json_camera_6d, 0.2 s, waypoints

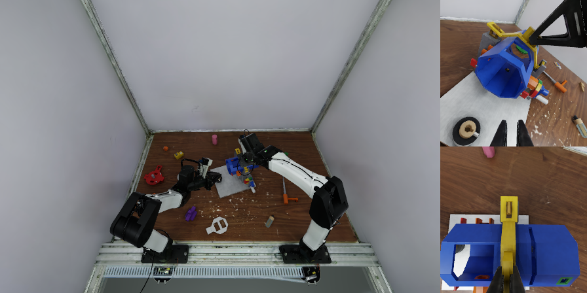R 122 62 897, -16 9 98, 95 -25 18, 8. L -10 146 887, 83 -20 53, 56 27 -78, 12. Camera 910, -2 -64 -77
{"right": {"position": [0.122, 0.062, 0.897], "rotation": [-0.264, -0.964, 0.041, 0.951, -0.252, 0.180], "gripper": 0.008}, "left": {"position": [-0.010, 0.146, 0.887], "rotation": [-0.013, -0.944, -0.330, 0.561, 0.266, -0.784], "gripper": 0.012}}

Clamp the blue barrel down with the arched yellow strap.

{"right": {"position": [0.120, 0.058, 0.895], "rotation": [-0.277, -0.955, 0.106, 0.950, -0.256, 0.176], "gripper": 0.000}, "left": {"position": [-0.010, 0.146, 0.886], "rotation": [0.002, -0.943, -0.333, 0.563, 0.276, -0.779], "gripper": 0.011}}
